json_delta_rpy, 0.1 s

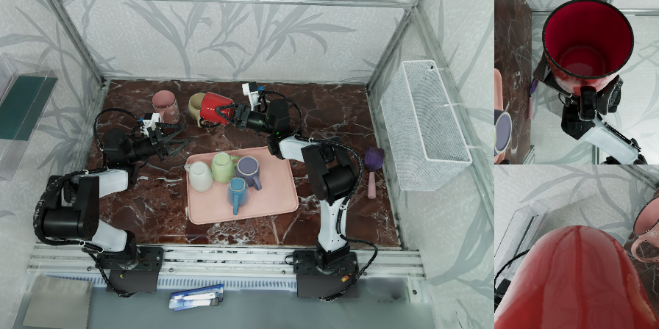R 414 31 227, 25 97 2, 47 -10 -88, 86. L 332 148 219, 44 -90 -1, 2 0 100, 74. Camera -163 -46 989, 46 -1 -89, 2 -100 2

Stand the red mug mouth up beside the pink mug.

{"right": {"position": {"x": -0.1, "y": 0.0, "z": -0.6}, "grip": 0.47}, "left": {"position": {"x": 4.2, "y": -2.7, "z": 4.1}, "rotation": {"roll": 0.5, "pitch": -0.3, "yaw": -1.7}, "grip": 0.79}}
